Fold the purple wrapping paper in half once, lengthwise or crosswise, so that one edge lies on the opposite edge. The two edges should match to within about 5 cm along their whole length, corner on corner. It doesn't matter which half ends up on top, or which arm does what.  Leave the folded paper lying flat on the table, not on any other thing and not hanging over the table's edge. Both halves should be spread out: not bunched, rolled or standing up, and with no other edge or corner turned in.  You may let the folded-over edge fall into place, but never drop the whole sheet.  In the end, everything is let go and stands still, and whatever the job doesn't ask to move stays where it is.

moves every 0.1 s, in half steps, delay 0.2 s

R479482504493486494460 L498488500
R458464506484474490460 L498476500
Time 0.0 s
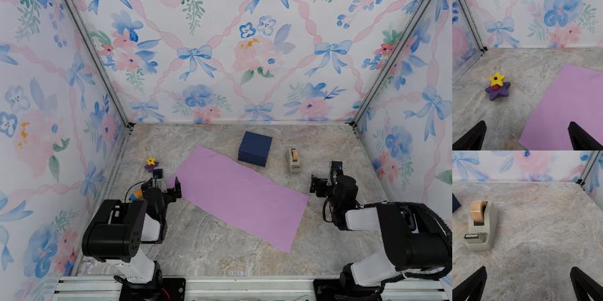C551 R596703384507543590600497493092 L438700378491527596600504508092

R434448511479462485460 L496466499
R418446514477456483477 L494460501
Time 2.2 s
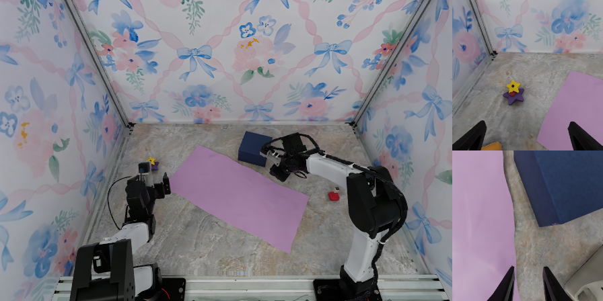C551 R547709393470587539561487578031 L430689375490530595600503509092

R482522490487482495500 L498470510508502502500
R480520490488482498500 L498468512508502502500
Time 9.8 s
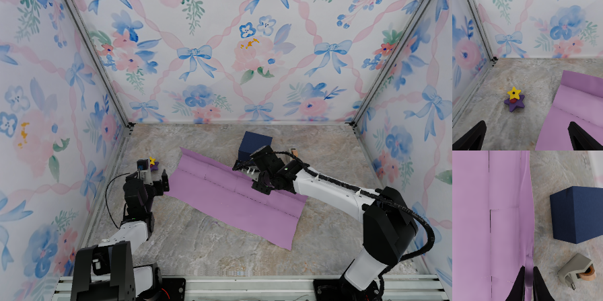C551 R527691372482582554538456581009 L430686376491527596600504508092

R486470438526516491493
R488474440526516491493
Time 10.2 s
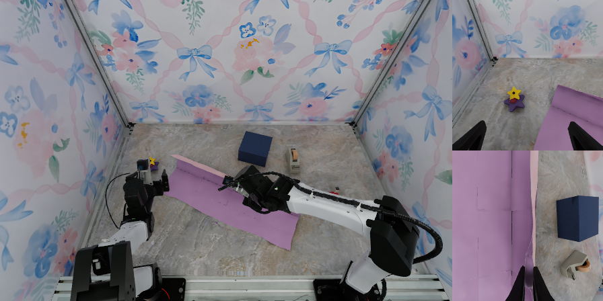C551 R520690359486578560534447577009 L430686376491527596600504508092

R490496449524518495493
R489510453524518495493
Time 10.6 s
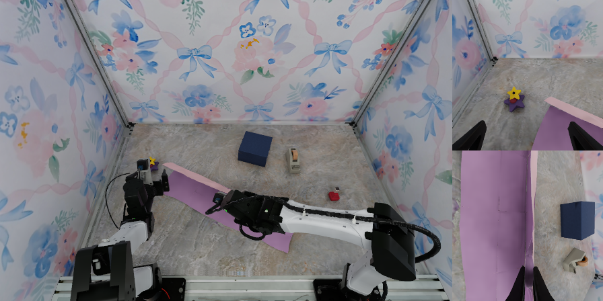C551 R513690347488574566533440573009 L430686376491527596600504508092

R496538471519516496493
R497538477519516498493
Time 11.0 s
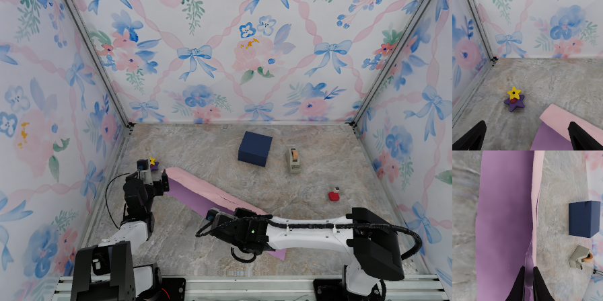C551 R510699339492571570531435570009 L430686376491527596600504508092

R502526502518512504493
R501524504518510504493
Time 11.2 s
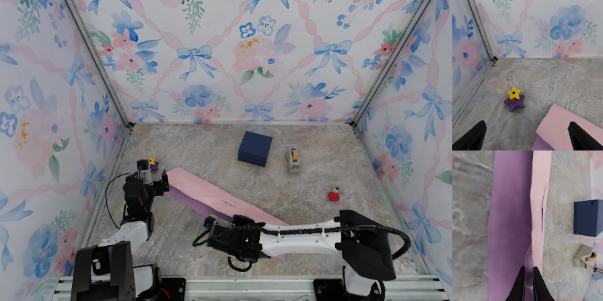C551 R509702336493571570530434569009 L430686376491527596600504508092

R499516506516510503493
R500510508514508503493
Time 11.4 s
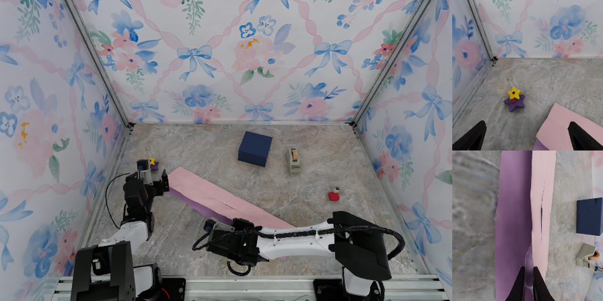C551 R509706335494570572531433568009 L430686376491527596600504508092

R500506510513508505493
R502506511513508505493
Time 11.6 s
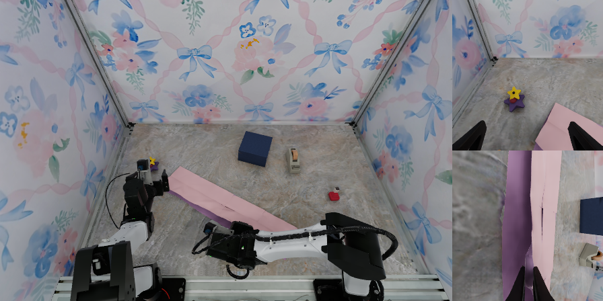C551 R508709334495569572531433567009 L430686376491527596600504508092

R504506511514506503493
R504506511514506503493
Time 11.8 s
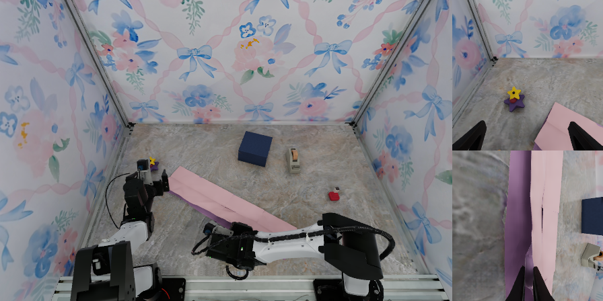C551 R508711334495569572532433567009 L430686376491527596600504508092

R504504511512506500493
R502504511512506500493
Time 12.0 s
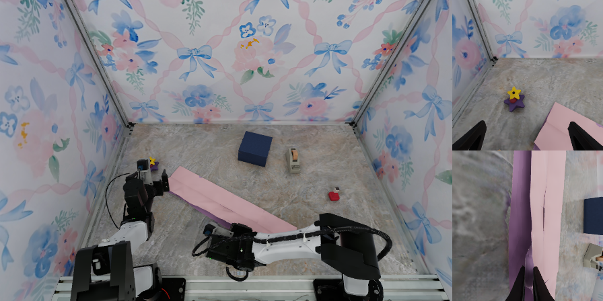C551 R508712334495569572532433567009 L430686376491527596600504508092

R504498511512506500493
R504492511512506502493
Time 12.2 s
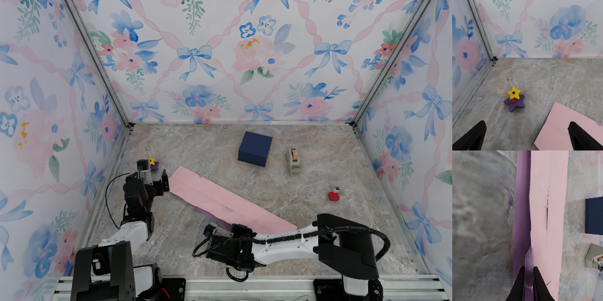C551 R508713334494569572532433566009 L430686376491527596600504508092

R506488511512506502493
R506488509512506500493
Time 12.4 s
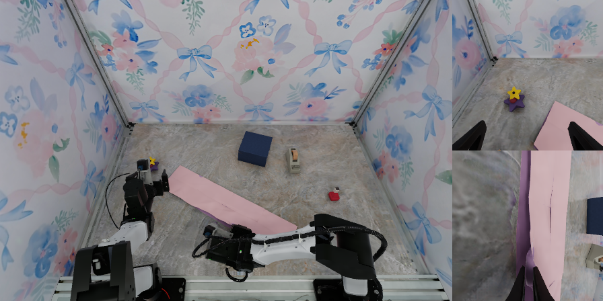C551 R508715334495569572532432566009 L430686376491527596600504508092

R506488509512506500493
R506488509512506500493
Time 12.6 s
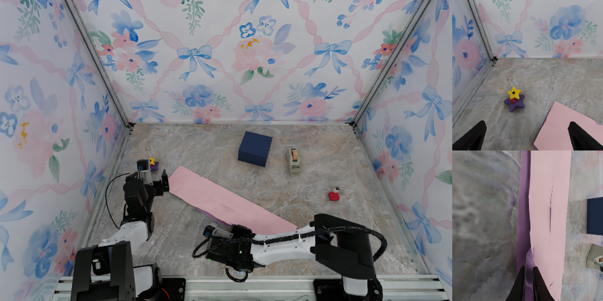C551 R508715334494569573532433566009 L430686376491527596600504508092

R506488511512506500493
R506488511512506500493
R506488511512506500493
R506488511512506500493
R506488511512506500493
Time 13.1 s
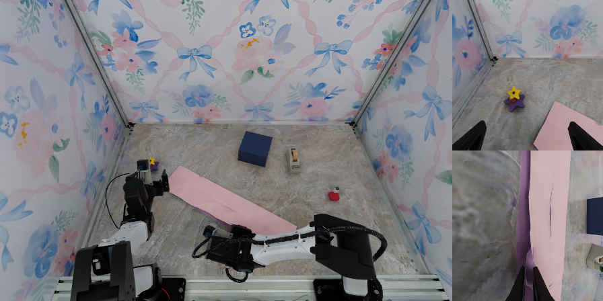C551 R508715334494568573533432566009 L430686376491527596600504508092

R506490509510506500493
R505492507506504499493
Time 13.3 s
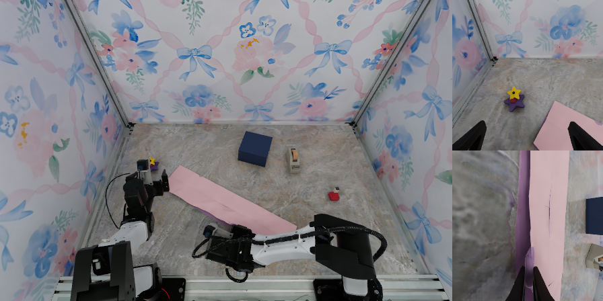C551 R508714334495567574533432565009 L430686376491527596600504508092

R504494503
R504496503
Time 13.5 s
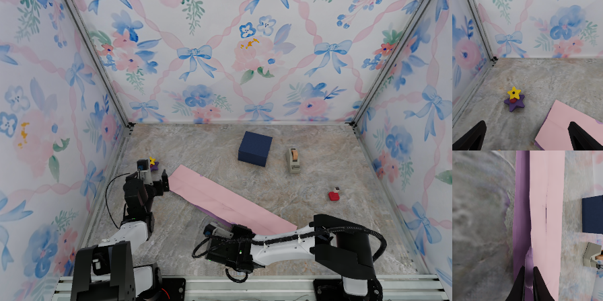C551 R508714335495566575534430563009 L430686376491527596600504508092

R504496501
R502498500
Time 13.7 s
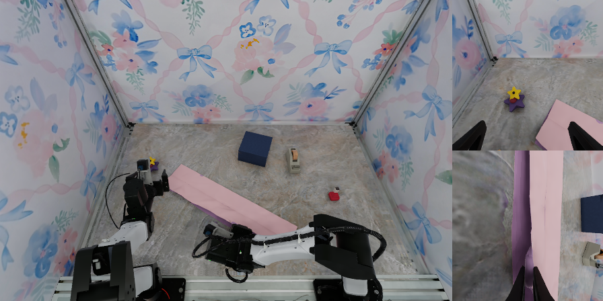C551 R508714335496565576534430563009 L430686376491527596600504508092

R502496500
R502498500
R502498500
R502498500
hold
R502498500
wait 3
R500498502500500500523
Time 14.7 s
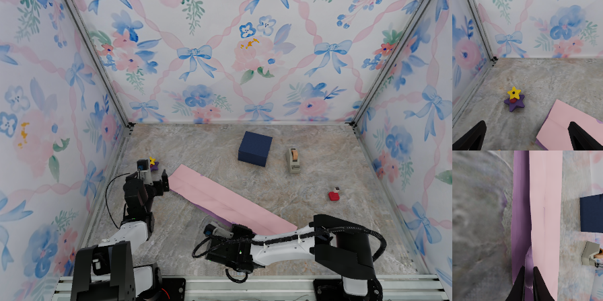C551 R508714335496565576534430562009 L430686376491527596600504508092

R500498502502500500523
R498498502502500500517
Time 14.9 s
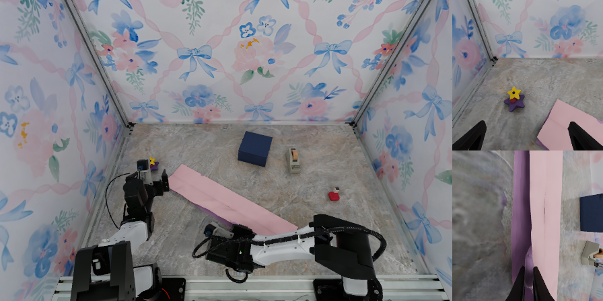C551 R509714335496565576534429562010 L430686376491527596600504508092

hold
hold
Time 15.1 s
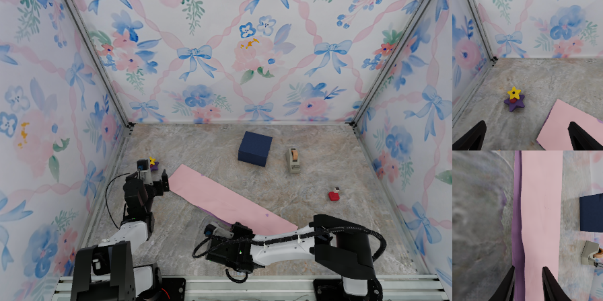C551 R509714335496565576534429562030 L430686376491527596600504508092

hold
R492484490495500503500
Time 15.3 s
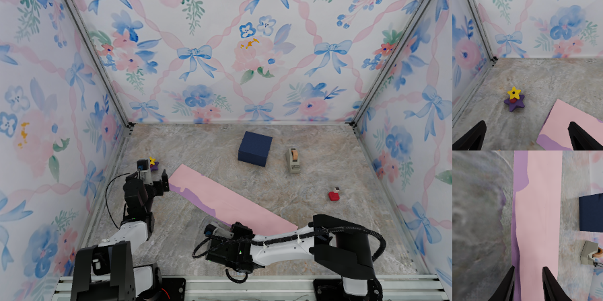C551 R509714335497564576534429562030 L430686376491527596600504508092

R486470479493500507500
R480434469486500509500
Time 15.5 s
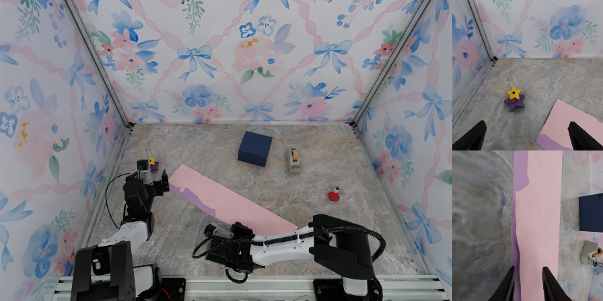C551 R509714335497564576534429562030 L430686376491527596600504508092

R477406465479500514500
R482378468474500517500
